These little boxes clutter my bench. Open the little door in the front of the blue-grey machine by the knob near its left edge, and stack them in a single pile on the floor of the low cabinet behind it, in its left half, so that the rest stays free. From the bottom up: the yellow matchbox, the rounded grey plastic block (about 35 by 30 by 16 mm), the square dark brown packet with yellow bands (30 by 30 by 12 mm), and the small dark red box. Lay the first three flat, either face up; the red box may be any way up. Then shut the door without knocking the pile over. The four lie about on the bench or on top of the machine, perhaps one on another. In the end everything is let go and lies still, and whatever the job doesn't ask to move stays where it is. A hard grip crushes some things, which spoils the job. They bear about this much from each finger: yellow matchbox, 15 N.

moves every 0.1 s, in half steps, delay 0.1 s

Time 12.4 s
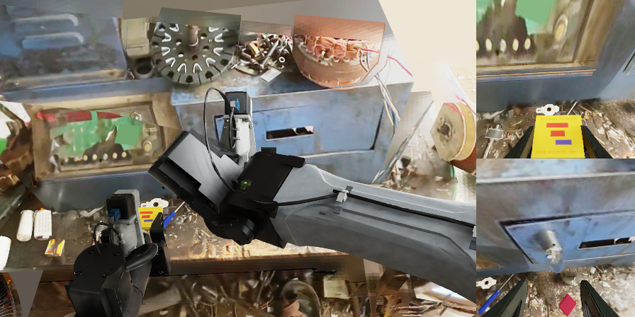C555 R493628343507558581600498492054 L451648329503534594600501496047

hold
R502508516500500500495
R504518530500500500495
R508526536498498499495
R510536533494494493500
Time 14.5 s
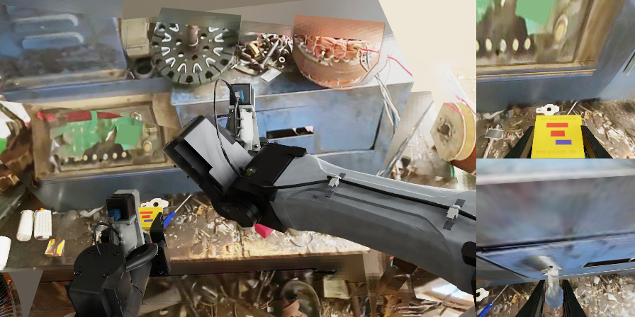C555 R494633351506559581600499493018 L451648329503534594600501496047

R506500481500490500495
R510500461500480500505
R524502425500458500500
R534502401498444499500
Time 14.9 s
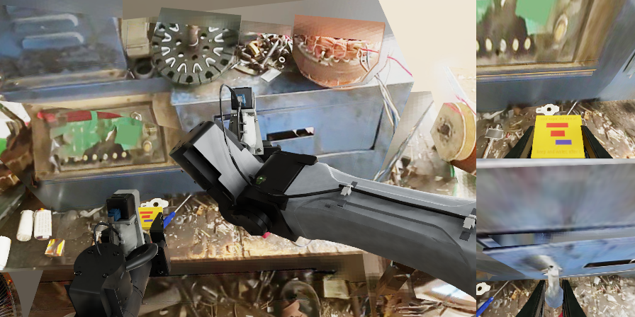C555 R495633346497558582600499504018 L451648329503534594600501496047

R546502394499438497500
R555502399499438497500
R563502410499440497500
R569502417501440498500
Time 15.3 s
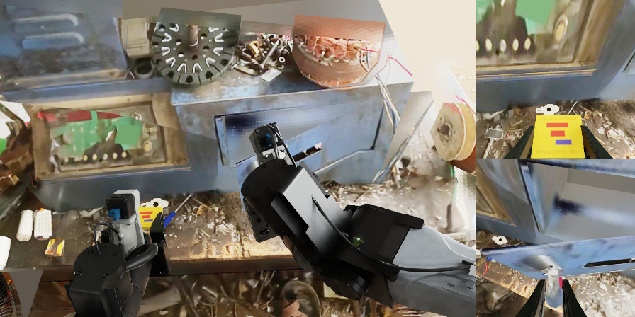C555 R502633328466558574591500541018 L451648329503534594600501496047

R567502431501446498500
R566502444503452499500
R560502458503460499500 L518500504
R555502465503464499500 L537498505
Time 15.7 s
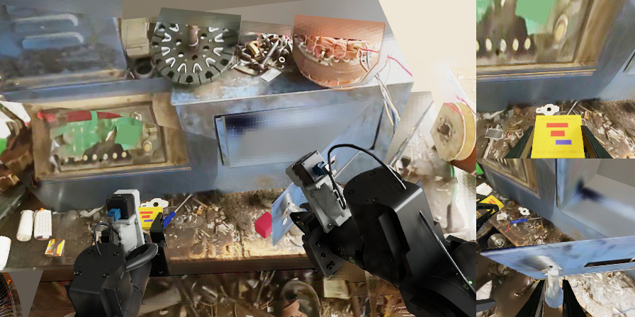C555 R513633317445558560574501567018 L451648329503534594600501497047

R551498472504470500500 L568498510500496500500
R549498478504472500500 L588498519500492500500
R548498480503472497500 L610494528501488498500
R548496484503472497500 L620488535503482499500
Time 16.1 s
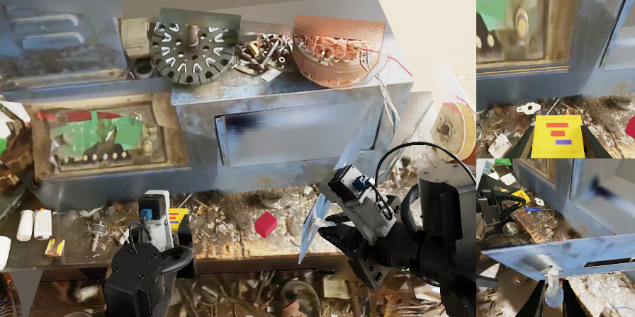C555 R521633312434556549560501580019 L467650329506536593600502493047

R546496489504474495500 L626486535505478498500
R544496493506474496500 L626484535508476497500
R544498495507476494500 L614486534508476497500
R545498496509474495500 L605486535506478496500
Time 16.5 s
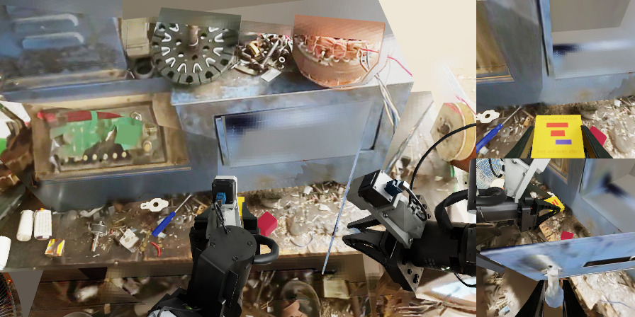C555 R528633309427557538548503587019 L491649334502536593600503496047

R545500498509476493500 L575488552506480496500
R544500499509476493500 L554488567507484494500
R531500503510484491500 L527494564505488498500
R520502504508490491500 L512498553503492499500
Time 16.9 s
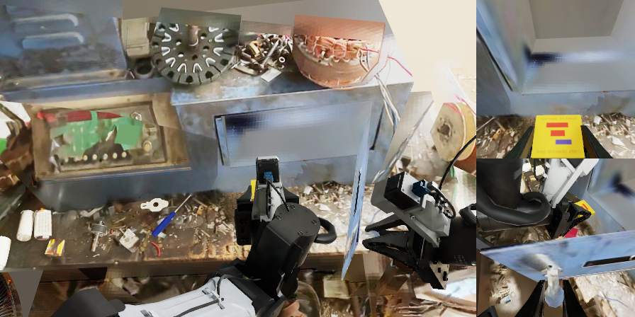C555 R534633308422555530538503592019 L502648341498534594600501502047

R514500504507496490500 L501502538
R513500506504498491500 L503502523
R511500505502498490500 L507504514
R511500505501500492500 L508504512
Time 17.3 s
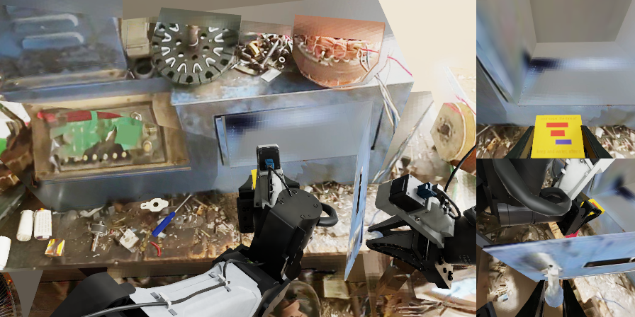C555 R534633308422555530537501593018 L501648345496534594600501504047

R511500505501500492500 L508504512
R511500505501500492500 L508504512
R509500504501500494500 L505502509
R507500505 L502500505
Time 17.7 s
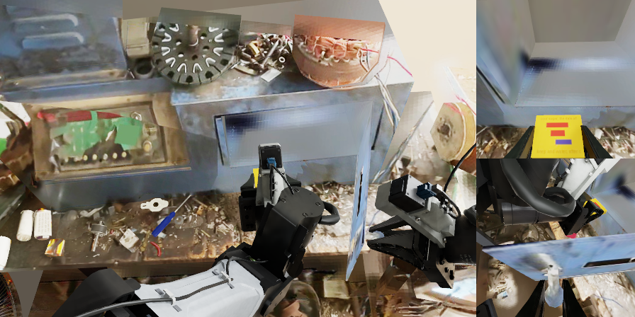C555 R534633308423556529536500593018 L502648346496534594600501504047

R507500505
R507500505
R505500504
R505500504
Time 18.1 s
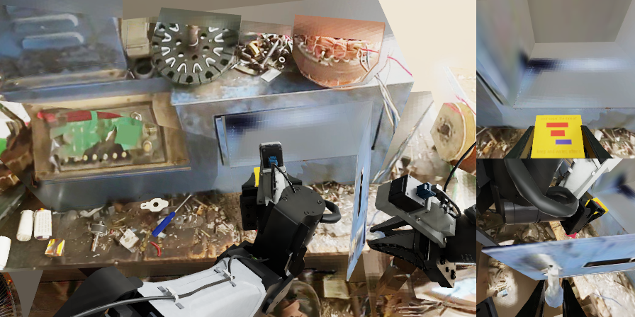C555 R535633308423557529535500594018 L502648346495534594600501505047

R505500504
R505500504
R505500504
R505500504
R505500504
R505500504 L499502517
R505500504 L499502532
R505500504 L496504550
R505500504 L498506560
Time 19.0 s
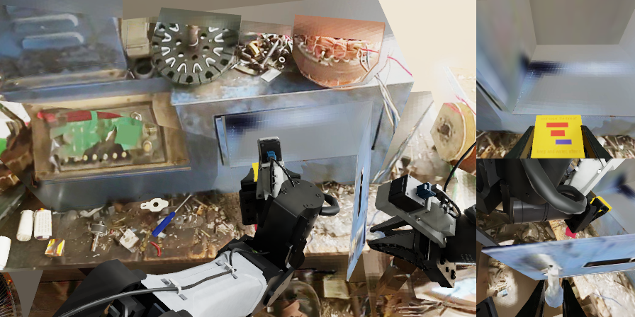C555 R535633308423557529535500594018 L501648351493533594600500508047

R505500504 L503506558499506502500
R505500504 L505508553498508504500
R505500504 L509508539498510504500
R505500504 L509508530497510503500
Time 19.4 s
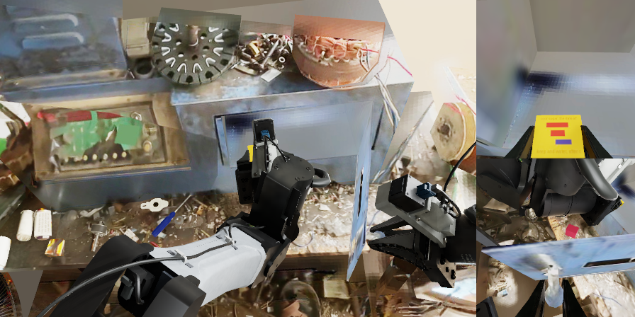C555 R535633308423557529535500594018 L500649360492533594600500509047

R505500504 L510510517497508503500
R505500504 L509512508499508502500
R505500504 L510510502499508502500
R505500504 L509508500499506502500
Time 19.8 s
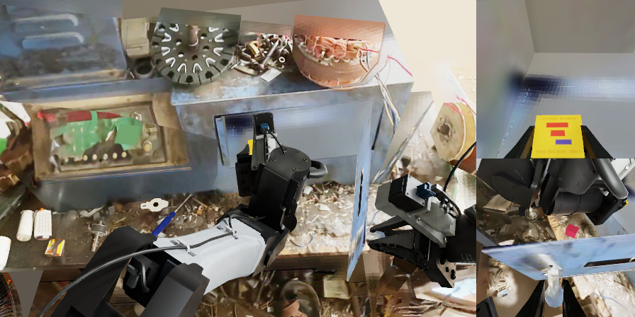C555 R535633308423557529535500594018 L500650363493533594600500507047

R505500504 L507506499499506502524
R505500504 L507506499499506502524
R505500504 L505506498499506502512
R505500504 L505506498499506502500
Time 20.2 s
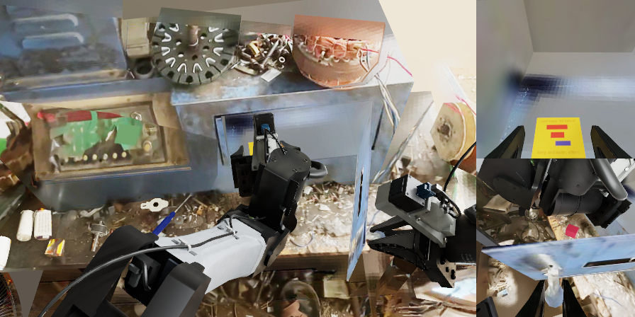C555 R535633308423557529535500594018 L500650363494533594600500507070

R505500504 L503508497
R505500504 L502510496
R505500504 L499510497
R505500504 L497510497
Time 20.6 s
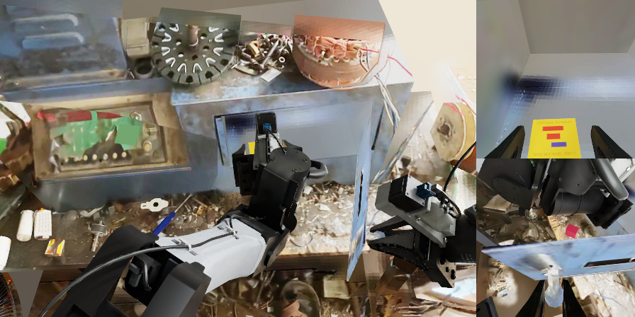C555 R535633308423557529535500594018 L501650363496533594600500505070

R505500504 L497508497
R505500504 L497508497
R505500504 L497508497
R505500504 L497506497
R505500504
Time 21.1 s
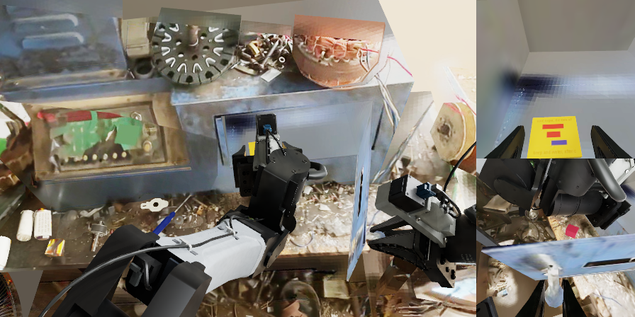C555 R535633308423557529535500594018 L501651363496533594600501504070

R505500504
R505500504
R505500504
R505500504 L503492488
R505500504 L509486475
R505500504 L510480452
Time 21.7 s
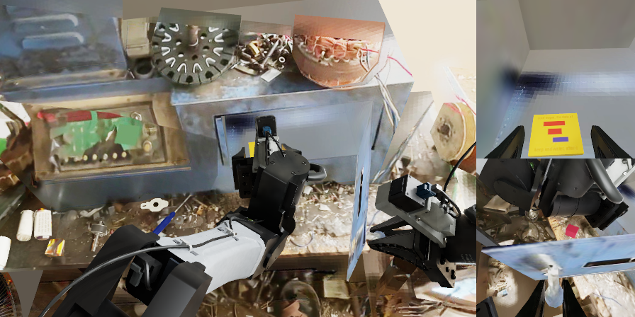C555 R535633308423557529535500594018 L501652362495534594600501504070

R505500504 L508478432
R505500504 L501478398
R505500504 L490478378501502498500
R505500504 L446478394503510497500
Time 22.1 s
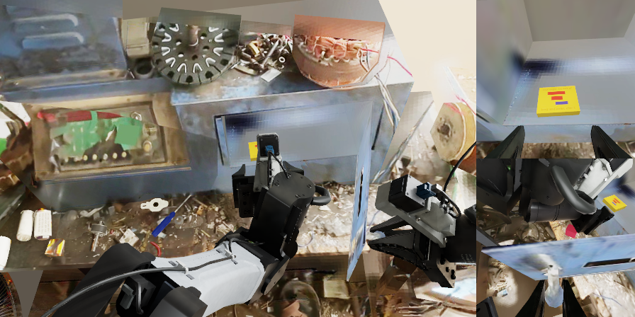C555 R535633308423557529535500594018 L500655347496538593600506502070

R505500504 L411464424508516491500
R505500504 L378470445508526491496
R505500504 L367486451504534495500
R505500504 L381496453503542499495
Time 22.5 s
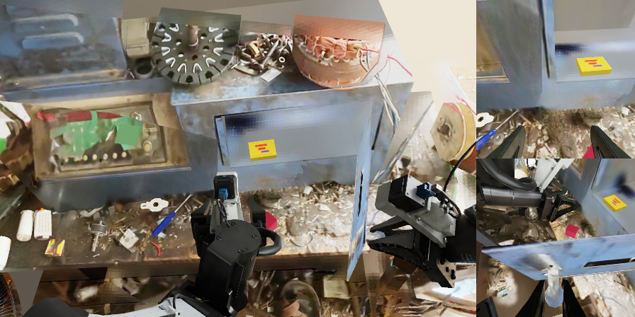C555 R535633308423557529535500594018 L477654335501535594600501498067

R505500504 L404498454502548501500
R505500504 L424494458504550500500
R505500504 L435490459505552498500
R505500504 L443488460507552499500
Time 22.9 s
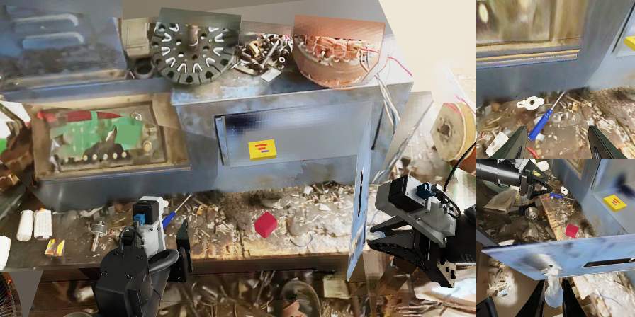C555 R535633308423557529535500594018 L453658328513538592599500486064

R505500504 L447484462510552498500
R505500504 L446488459510554498495
R505500504 L444488458512554498495
R505500504 L459502478513552501495
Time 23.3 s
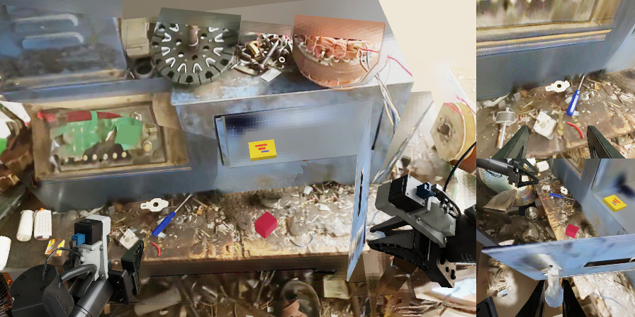C555 R535633308423557529535500594018 L434662320528540587596495472059

R505500504 L471506502518550504500
R505500504 L498508521520540504500
R505500504 L516506529518528504500
R505500504 L520492524514520504500
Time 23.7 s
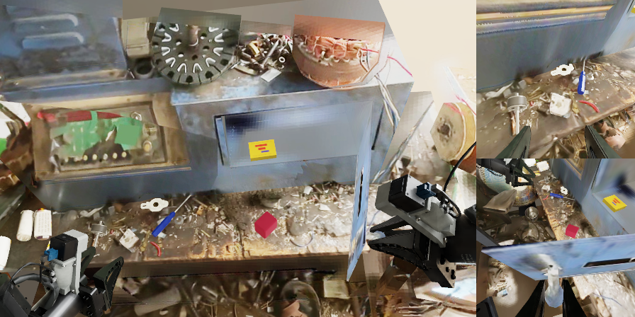C555 R535633308423557529535500594018 L431667321540536584591497458057

R505500504 L514486519510512502500
R505500504 L510478517510510502500
R505500504 L508480517508510501500
R505500504 L509480515508508501500
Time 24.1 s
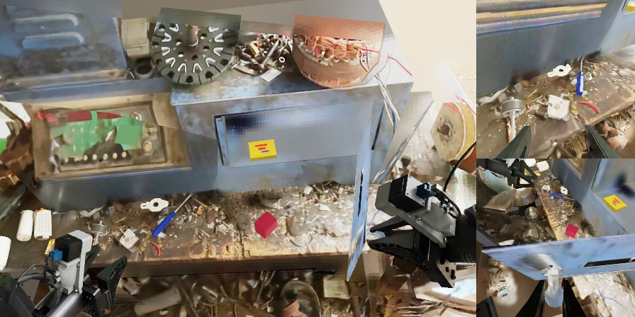C555 R535633308423557529535500594018 L431667321541535584590497457057

R505500504 L506480516508508501500
R505500504 L506486511506506501500
R505500504 L503490508
R505500504 L503494503
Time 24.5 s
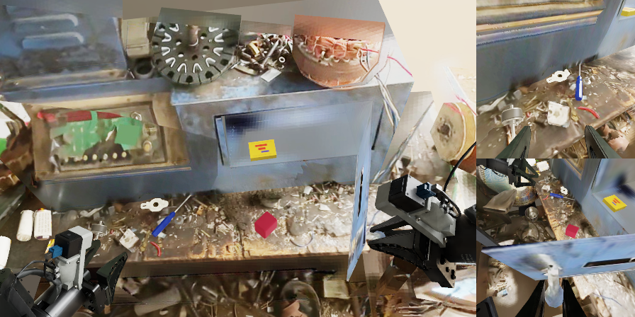C555 R535633308423557529535500594018 L432665323543533584589499454057

R505500504
R505500504
R505500504
R505500504
R505500504 L505512509
R505500504 L510524517
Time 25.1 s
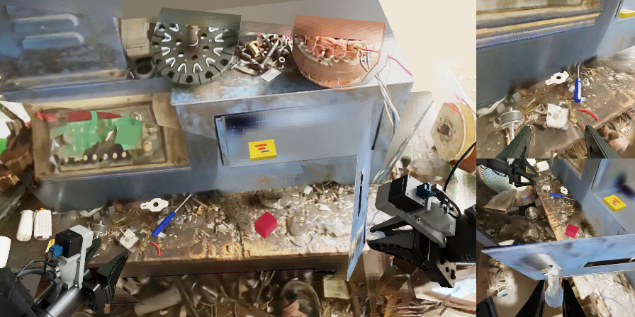C555 R535633308423557529535500594018 L433664324544532584588501453057

R505500504 L517548525494498498500
R505500504 L517560531491494496500
R505500504 L511550529491492496495
R505500504 L505538524491490496495
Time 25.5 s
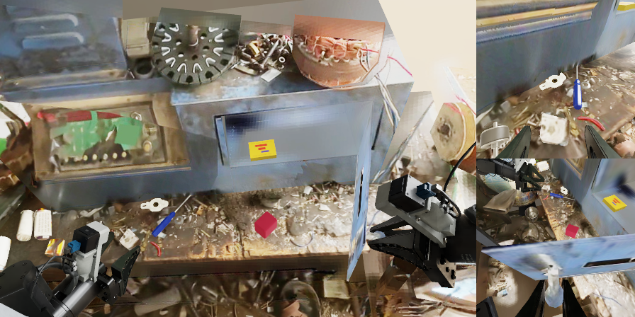C555 R535633308423557529535500594018 L437671328547531583587502450054

R505500504 L497522516493490497495
R505500504 L493516510493492497495
R505500504 L492512503493492497495
R505500504 L493510501494492498495
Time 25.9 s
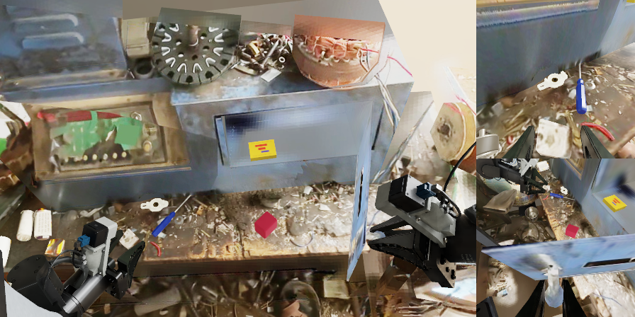C555 R535633308423557529535500594018 L438673331546531583587502451047

R505500504 L494512499493492497495
R505500504 L494512498493494497495
R505500504 L494512498494494498495
R505500504 L494510498494496498495
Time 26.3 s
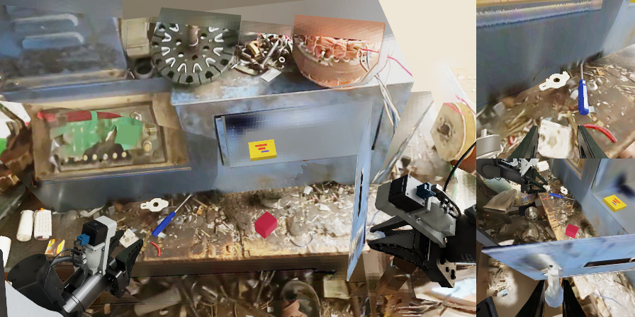C555 R535633308423557529535500594018 L437673331545532583588501452040

R505500504 L496508498496496498495
R505500504 L496502498498498499495
R505500504
R505500504
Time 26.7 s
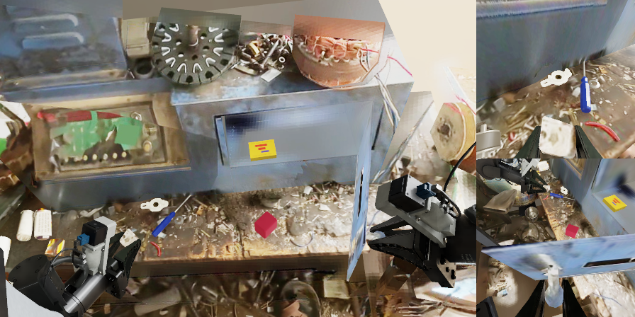C555 R535633308423557529535500594018 L437674331544533584588500453035

R505500504
R505500504
R505500504
R505500504 L501482498500500500495
R505500504 L503462499500500500495
R505500504 L524440500502494501495
R505500504 L545420507508490501508
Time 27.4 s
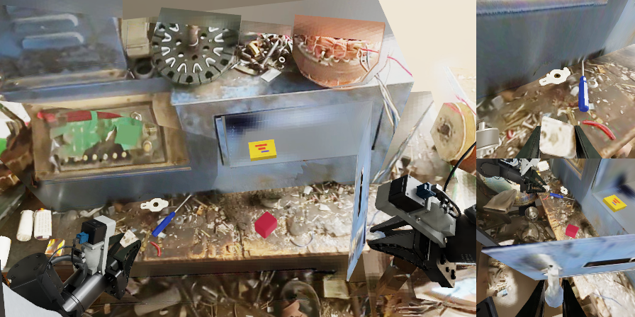C555 R535633308423557529535500594018 L438671331544535583589498454034

R505500504 L576428507508482501500
R505500504 L588446508505472498500
R505500504 L587458510503464497500
R505500504 L575460513502458496500
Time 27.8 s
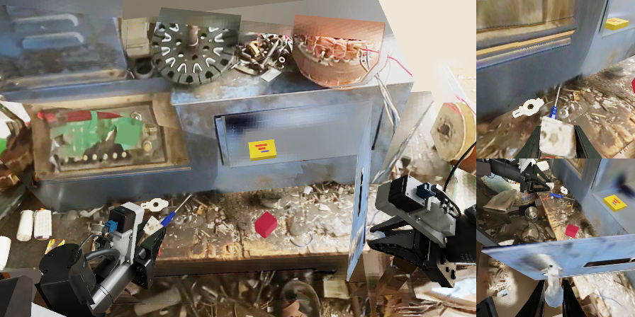C555 R535633308423557529535500594018 L457663331541533585590501456034

R505500504 L565456515505454498500
R505500504 L561452516508452497500
R505500504 L562450518508450497500
R505500504 L567438527512448497500
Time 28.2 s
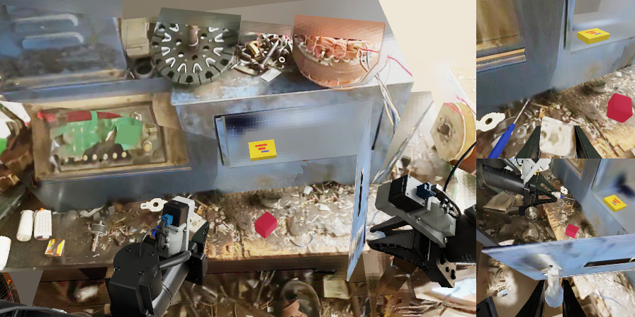C555 R535633308423557529535500594018 L475661331530536588595501467034

R505500504 L577420534519446495500
R505500504 L582416531520446494500
R505500504 L579424530518446495500
R505500504 L574438530516446494500
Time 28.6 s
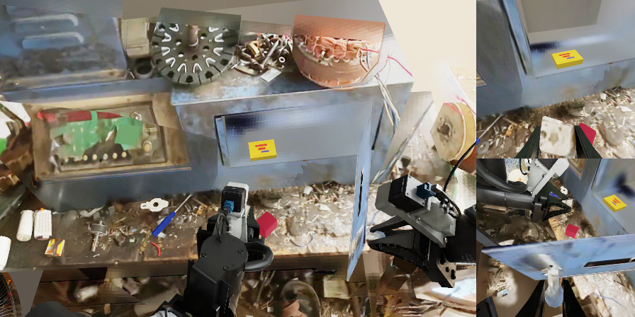C555 R535633308423557529535500594018 L495651334515531594599503484034

R505500504 L547454547513454495500
R505500504 L527460564513462495500
R505500504 L501470564511472496500
R505500504 L489480554508482497500
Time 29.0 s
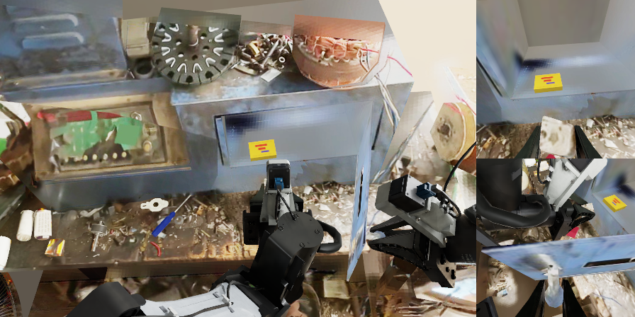C555 R535633308423557529535500594018 L505647342500527596600502499034

R505500504 L482488536505488498500
R505500504 L485490524503492499500
R505500504 L492490514503494499500
R505500504 L494488513503496499500
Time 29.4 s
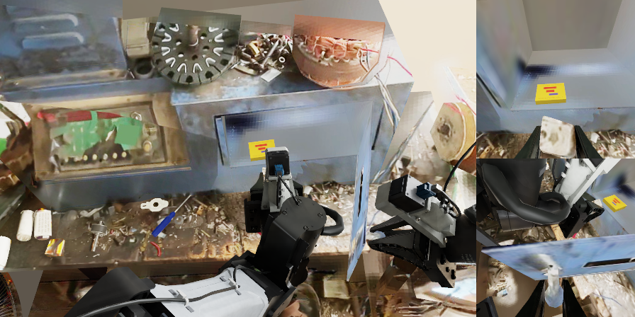C555 R535633308423557529535500594018 L504647345497527596600502502034

R505500504 L493488510503496497500
R505500504 L493488510503496497500
R505500504 L494490508
R505500504 L495492507
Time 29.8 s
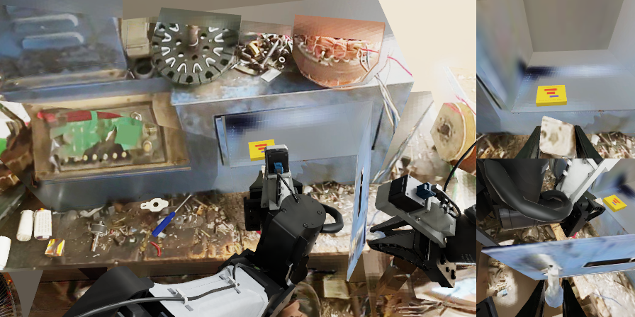C555 R535633308423557529535500594018 L503646346496526596600502503034

R505500504 L497496503
R505500504
R505500504
R505500504
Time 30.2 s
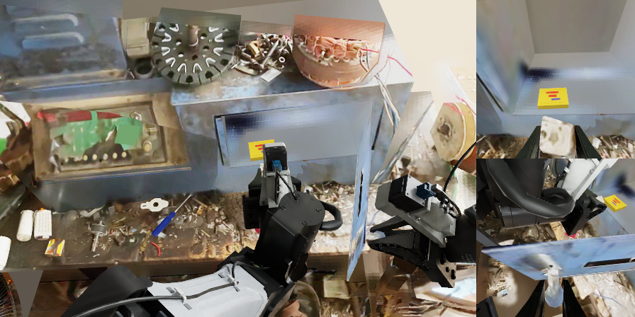C555 R535633308423557529535500594018 L503645346496526597600501504034

R505500504
R505500504 L499500517
R505500504 L497502531
R505500504 L496502550
R505500504 L499504558
R505500504 L503506558499506502500
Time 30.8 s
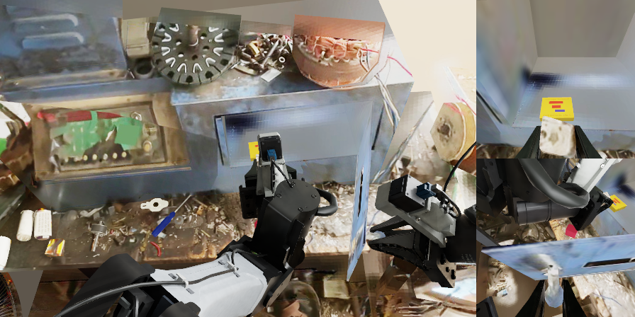C555 R535633308423557529535500594018 L501645355492524597600499508034

R505500504 L506508551498508506500
R505500504 L509512539497508507500
R505500504 L511512529495508507500
R505500504 L511514516495508507500
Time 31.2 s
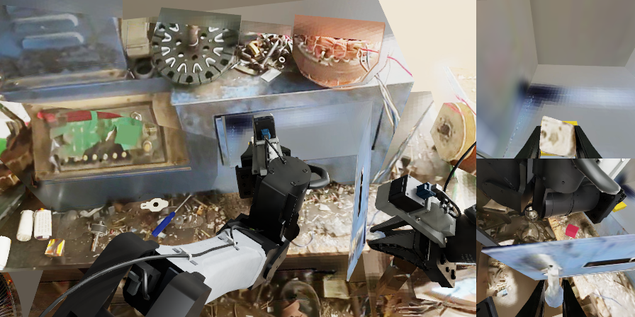C555 R535633308423557529535500594018 L500645362492524597600499509034

R505500504 L511516505496508505500
R505500504 L508514501498508506500
R505500504 L509510500498508506500
R505500504 L507510499498506506530
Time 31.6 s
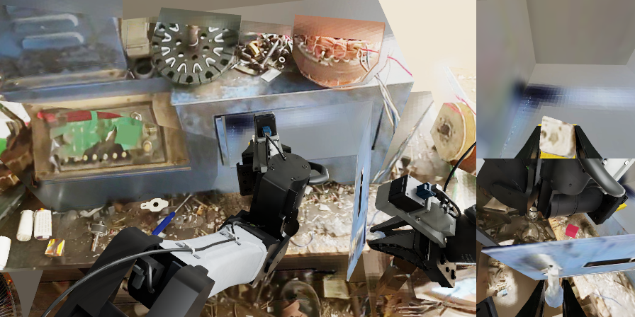C555 R535633308423557529535500594018 L500646363492524597600499508034

R505500504 L507510499498506506530
R505500504 L507510499498506506515
R505500504 L507510499496506505500
R505500504 L505508498497506503500
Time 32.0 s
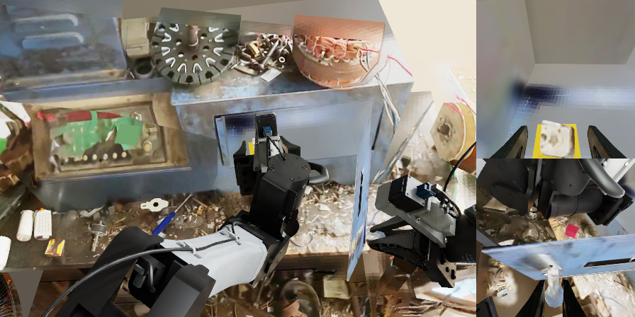C555 R535633308423557529535500594018 L501647363493524597600500507063

R505500504 L503506497
R505500504 L501506498
R505500504 L499506497
R505500504 L497506497
